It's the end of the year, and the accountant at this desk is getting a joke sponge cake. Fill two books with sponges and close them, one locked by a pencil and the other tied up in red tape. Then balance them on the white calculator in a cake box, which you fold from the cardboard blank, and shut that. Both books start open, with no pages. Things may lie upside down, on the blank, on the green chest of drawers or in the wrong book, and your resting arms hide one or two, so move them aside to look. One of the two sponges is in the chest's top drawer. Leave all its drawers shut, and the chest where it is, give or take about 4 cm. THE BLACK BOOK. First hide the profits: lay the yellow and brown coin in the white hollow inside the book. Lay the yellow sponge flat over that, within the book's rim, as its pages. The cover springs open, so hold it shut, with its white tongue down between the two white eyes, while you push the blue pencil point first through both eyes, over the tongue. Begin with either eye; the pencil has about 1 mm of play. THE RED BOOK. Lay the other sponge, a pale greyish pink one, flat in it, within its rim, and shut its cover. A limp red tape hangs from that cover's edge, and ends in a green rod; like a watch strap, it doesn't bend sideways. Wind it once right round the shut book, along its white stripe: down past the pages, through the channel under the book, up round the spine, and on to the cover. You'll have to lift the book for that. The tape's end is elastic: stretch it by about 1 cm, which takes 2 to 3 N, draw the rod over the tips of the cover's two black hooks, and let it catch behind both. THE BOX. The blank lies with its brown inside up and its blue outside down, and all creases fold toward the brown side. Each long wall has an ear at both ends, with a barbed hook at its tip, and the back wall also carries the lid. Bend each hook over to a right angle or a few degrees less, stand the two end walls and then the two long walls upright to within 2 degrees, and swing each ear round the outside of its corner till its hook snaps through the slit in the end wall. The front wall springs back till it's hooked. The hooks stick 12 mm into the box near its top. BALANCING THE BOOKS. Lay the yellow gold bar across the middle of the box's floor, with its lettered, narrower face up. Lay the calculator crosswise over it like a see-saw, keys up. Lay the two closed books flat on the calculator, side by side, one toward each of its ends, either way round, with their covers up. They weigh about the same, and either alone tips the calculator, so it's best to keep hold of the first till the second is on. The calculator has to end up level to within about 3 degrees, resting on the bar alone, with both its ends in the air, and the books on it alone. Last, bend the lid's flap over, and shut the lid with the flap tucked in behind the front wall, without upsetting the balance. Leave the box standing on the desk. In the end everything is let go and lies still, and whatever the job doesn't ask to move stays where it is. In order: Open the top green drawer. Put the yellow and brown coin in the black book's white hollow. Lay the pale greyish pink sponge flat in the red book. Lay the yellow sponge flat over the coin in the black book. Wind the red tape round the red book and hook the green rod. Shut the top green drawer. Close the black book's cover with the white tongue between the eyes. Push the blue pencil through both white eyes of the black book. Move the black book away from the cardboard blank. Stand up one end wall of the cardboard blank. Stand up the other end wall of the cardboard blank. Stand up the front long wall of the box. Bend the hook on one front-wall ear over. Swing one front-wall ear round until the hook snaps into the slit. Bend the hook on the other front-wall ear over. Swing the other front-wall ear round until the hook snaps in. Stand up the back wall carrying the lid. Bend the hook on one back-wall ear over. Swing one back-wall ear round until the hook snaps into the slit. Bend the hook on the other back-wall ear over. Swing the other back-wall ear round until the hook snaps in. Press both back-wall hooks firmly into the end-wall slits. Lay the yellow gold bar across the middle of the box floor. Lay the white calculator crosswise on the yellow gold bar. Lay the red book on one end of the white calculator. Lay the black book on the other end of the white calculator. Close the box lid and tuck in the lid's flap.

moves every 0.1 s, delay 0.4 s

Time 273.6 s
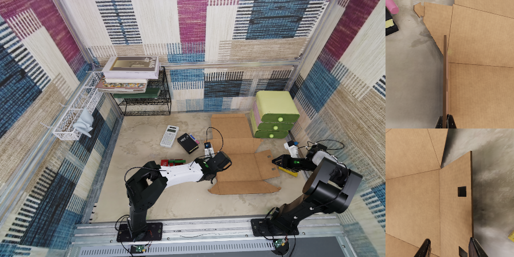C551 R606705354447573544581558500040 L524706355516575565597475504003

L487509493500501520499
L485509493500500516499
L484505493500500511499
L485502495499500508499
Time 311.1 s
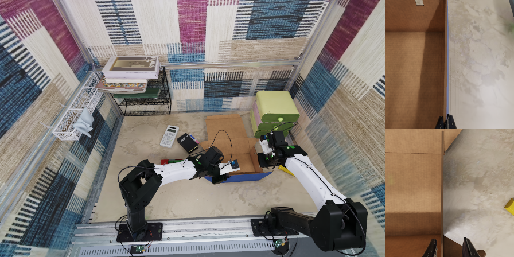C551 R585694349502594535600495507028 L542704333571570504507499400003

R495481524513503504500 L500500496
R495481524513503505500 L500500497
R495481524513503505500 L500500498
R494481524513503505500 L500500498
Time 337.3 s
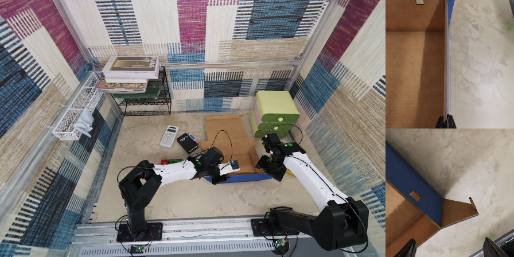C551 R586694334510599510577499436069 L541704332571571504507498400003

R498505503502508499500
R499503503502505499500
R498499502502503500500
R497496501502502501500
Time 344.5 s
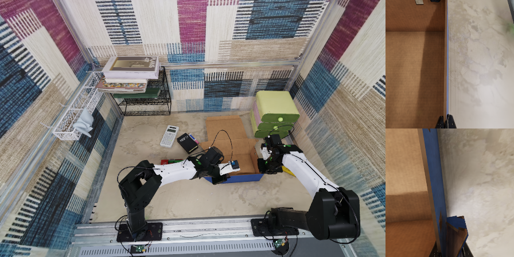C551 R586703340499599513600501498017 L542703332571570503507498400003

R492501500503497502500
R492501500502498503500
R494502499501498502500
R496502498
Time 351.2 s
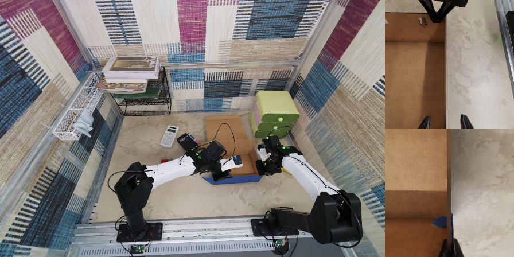C551 R583703339497599514600502506005 L542692331570571501507495400029

L500495501
L500495501
L500495501
L500495501
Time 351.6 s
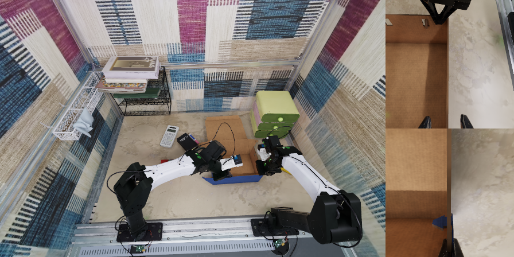C551 R583703339498599514600502506005 L542691332570571503507496400029

L500495501
L500496500
L500497500
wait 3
L498499501498497502500
L495498503495493504500
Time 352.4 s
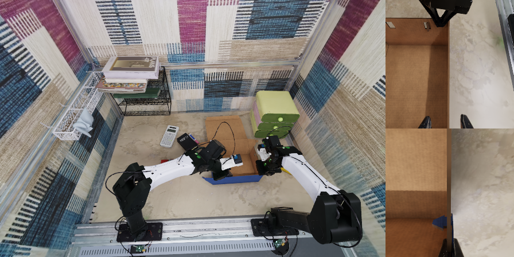C551 R583703339498599514600502506005 L542690332571571503507497400029

L492500503490487507500
L489505501485482509500
L484512499480476512500
L482517498477473514500
L480518497476470515500
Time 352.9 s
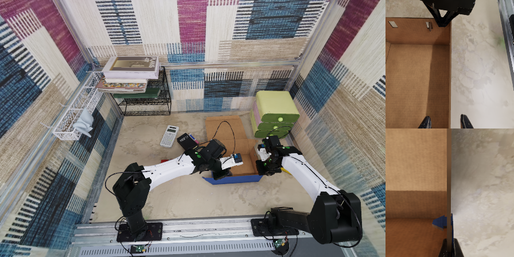C551 R583703339498599514600502506005 L541689333570572505510497401029

L480519497476468516500
L479522496476466517500
L479523496476465517500
L478525496478464518500
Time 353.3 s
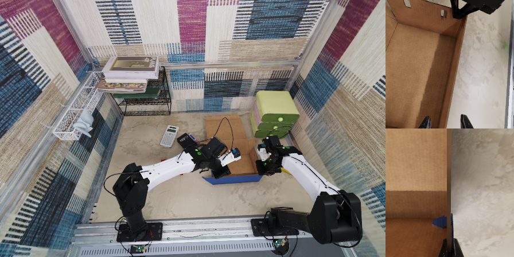C551 R583703339498599515600502506005 L538688333563578507531483406029

L476525497479463518500
L476524497481462518500
L475523498482462517500
L475522498483461517500
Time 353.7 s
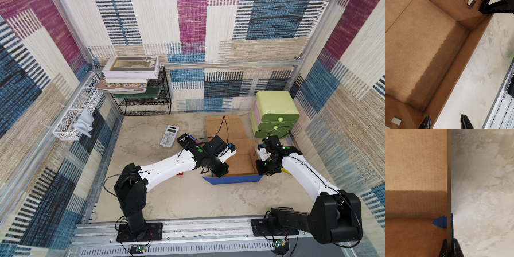C551 R583703339498599515600502506005 L534687333552585509559471424029

L475522498484461517500
L475522498486460517500
L475522497487460517500
L474521497489459518500
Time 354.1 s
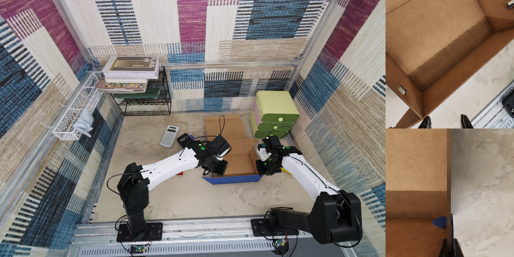C551 R583703339498599515600502506005 L529688332540591510583469453029

L473520497491459518500
L472520497492458518500
L471520497493458518500
L471519498495458518500
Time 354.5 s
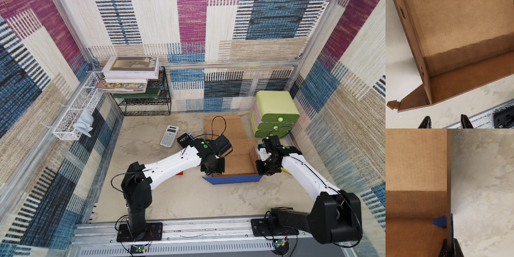C551 R583703339498599515600502506005 L524688332527596511596474489029

L471519498497458518500
L470519497498458518500
L470518497500458518500
L471517497500462517500
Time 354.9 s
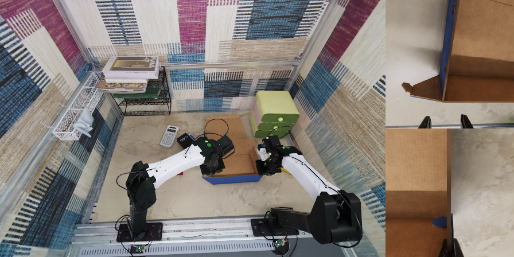C551 R583703339498599515600502506005 L521689332514598513595483527029

L472516497501467516500
L475515497500474515500
L478515497500480514500
L483515496499487512500
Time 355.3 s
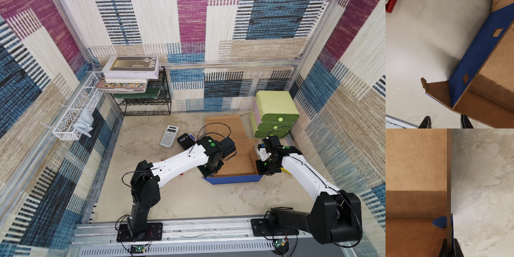C551 R583703339498599515600502506005 L516689332501599515579491561029

L484515496498492511500
L486513495497496509500
L487512495496497508500
L487513495496498508500
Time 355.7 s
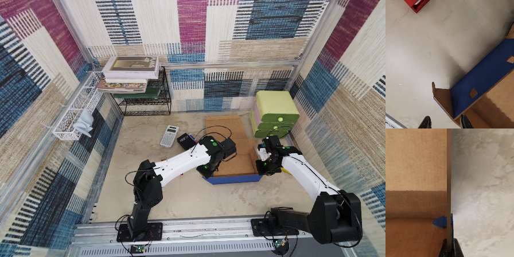C551 R583703339498599515600502506005 L513690333492598516563493578029

L487513495496498508500
L487513495496498508500
L488513495496498508500
L488513495496498508500
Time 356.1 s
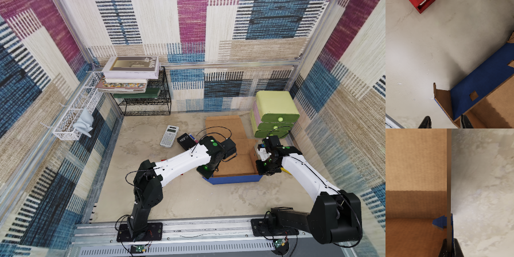C551 R583703339498599515600502506005 L513690333491598516560492580029

L488512495497498507500
L488512495497498507500
L489512495497498507500
L489511496497498507500
L490511496497499507500
L490511496497499507500
L490511496497499507500
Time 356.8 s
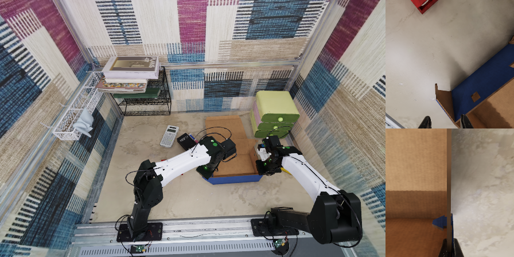C551 R583703339498599515600502506005 L513690333491598515560493580029

L490511496497499507500
L490511496497499507500
L490511496497499507500
L490511496497499506500
L492509497498499505500
L494505499499499503500
L497502500
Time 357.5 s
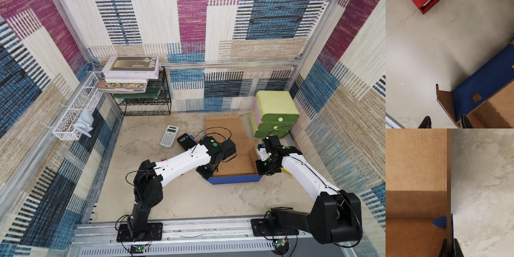C551 R583703339498599515600502506005 L512690332490598515559494580029

L497502501
L497502501
L497502501
L497502500
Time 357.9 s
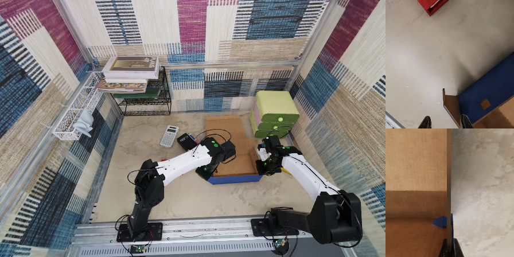C551 R583703339498599515600502506005 L511692331486598513559498581029

L497502500
L498502500
L498502500
L498502500
L498502501
R500503500501499502496 L498502501
R499506500502499504496 L498502501
R499506499502499505496 L498502500
R498509496502498505496 L498501500
R498511494501498505496 L498501500
R497511495501498504496 L498501500
R497511495500498504496 L498501501
R497510496498498502496 L498501501
R498510496497499501496
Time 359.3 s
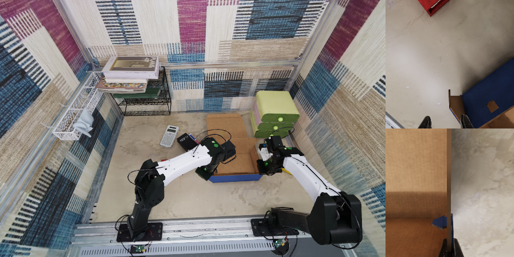C551 R584703340495598518600504505005 L510693331486598512559498581029

R498510496497499501496
R498510496497499501496
R498510496497499501496
R498510496497499501496
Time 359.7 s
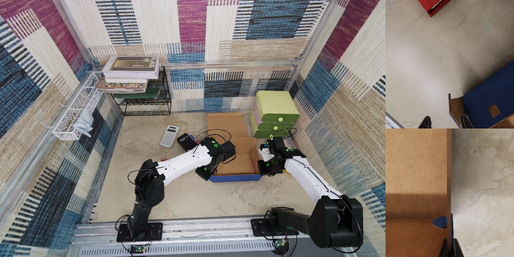C551 R585703340494598519600506505005 L510693331486598513559498581029

R498510496497499501496
R498510496497499501496
R498510496497499501496
R499510496497499500496
R498510496497499500496
R499510496497499501496
R499510496497499501496
R499510496497499501496
R498510496497499501496
R498510496497499500496 L497503505502498499500
R498510496497499501496 L495506509504495498500
R499510496497499501496 L495506513506494497500
R499510496497499501496 L499500514507494494500
R498507496497499501496 L503494512507496493500
R498504496497499501496 L506489509506498493500
R498501496497499501496 L507486507505499493500
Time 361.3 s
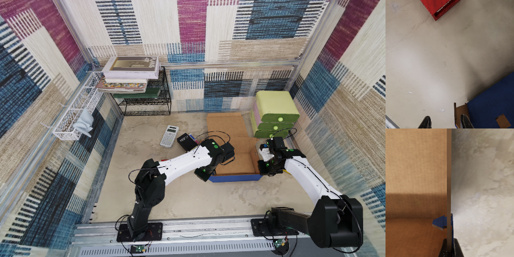C551 R585703340494598519600506505005 L508696331482598512558501582029

R498500496497499501496 L506485506505499493500
R498500496497499501496 L507487504503500494500
R498500496 L508488502502501494500
R498500496 L507488501502501495500
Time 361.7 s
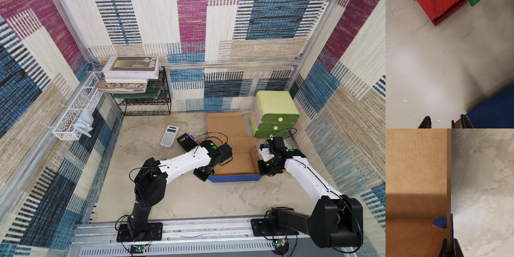C551 R585703340494598519600506505005 L507699333481597513555500583029

R498500495 L507488502502501494500
R498500495 L507488502502500494500
R499500496 L507488502502500494500
R499500496 L507488502502500494500
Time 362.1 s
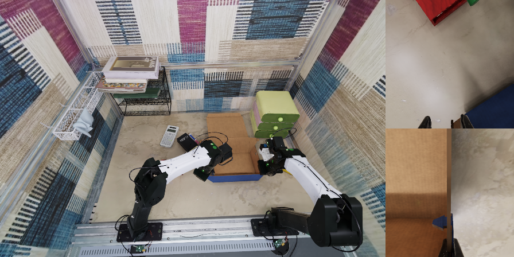C551 R585703340494598518600506505005 L507699333481597513555499583029

R498500495 L507488502502500494500
R498500495 L507488502502500495500
R498500495 L507488502502500494500
R499500495 L507488502502500494500
R498500495 L507488502502500495500
R498500495 L507488502502500495500
R498500495 L507488502502500494500
R499500495 L506488503502500494500
R499500495 L509484503502500492500
R498500495 L512479503502501490500
R498500496 L512479502502501490500
R498500495 L512479502503501490500
R499500495 L509483502502501493500
R498500495 L507487502502500494500
R498500496 L505490502502500496500
R498500496 L504491502502500496500
R499500495 L504491502502501496500
R499500495 L504491502502500496500
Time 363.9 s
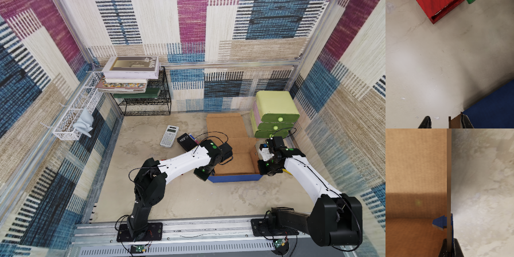C551 R585703340494598518600506505005 L507698333483598513555499583029

R499500495 L504491502502500496500
R498500495 L504491502502500496500
R498500496 L504491502502501496500
R498500495 L504491502502501496500
R499500495 L504491502502500496500
R499500495 L504491502502500496500
R498500495 L504491502502500496500
R498500495 L504491502502501496500
R498500495 L504491502502501496500
R499500495 L504491502502500496500
R499500495 L504492501502500496500
R499500496 L504499502502500496500
R498500496 L504505502502501496500
R498500496 L504508502501501497500
R498500496 L505508502501501497500
R499500496 L506506503502501496500
R499500496 L504508502501501497500
R499499497 L504507502
R498499497 L505504502501501497500
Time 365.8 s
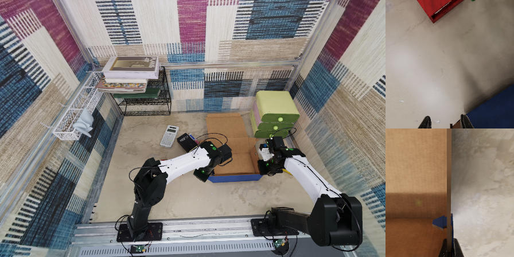C551 R585703340494598518600506505005 L507701333483598513555498583029

R499499497 L505502502
R499499498 L504501502
L503497501
L503494501
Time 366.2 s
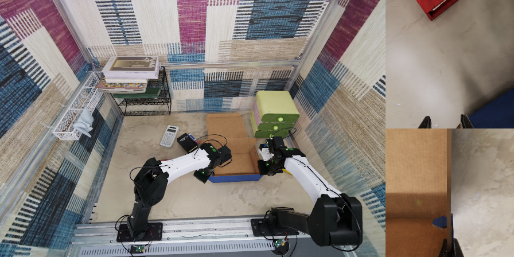C551 R584703340493598518600506506005 L507704333483598513555498583029

L503494501
L503494501
L503494501
L503494501
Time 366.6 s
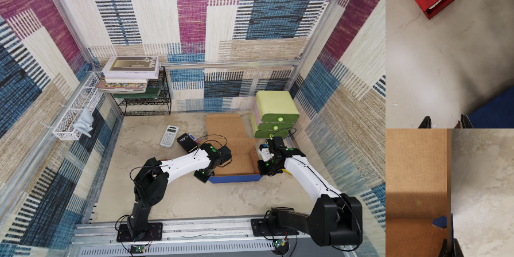C551 R584703339493598517600506506005 L508704333484598514555497583029

L503494501
L503494501
R501499502 L502495501
R501499502 L502495501
R501499502 L502495500
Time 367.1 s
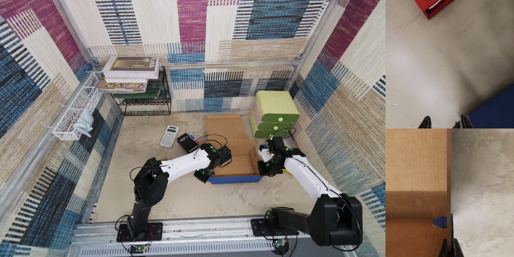C551 R584703339492598516600507506005 L508704333484598514555497583029

R500499502 L502495500
R500499502 L502495500
R500499502 L502495501
R500499502 L502495500
R500499502 L502495500
R501499502 L502495500
R501499503501501498496 L501500497497499499500
R502499503500501496496 L500504494494499499500
R502499503500501496496 L499506493493498500500
R502499503500501495496 L498508493492498500500
R501499502499501495496 L497510493492498501500
R501499501499501496496 L498510495493498501500
R502499501499501496496 L499510496495499502500
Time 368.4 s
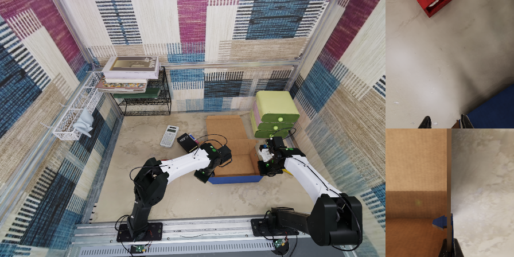C551 R584703339493599515600506505005 L508704333485598512555498583029

R502499499499501496496 L499509497496499502500
R501500499499501496496 L501506499498500501500
R501500500499501497496 L502503501500500500500
R502500500 L502502502
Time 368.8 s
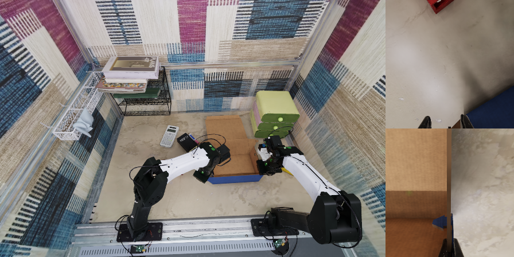C551 R584703339496599515600503506005 L507704331486599507554501584029

R501500501500501499496 L502502502
R500501500501500500496 L502502502
L502503501
L501503501
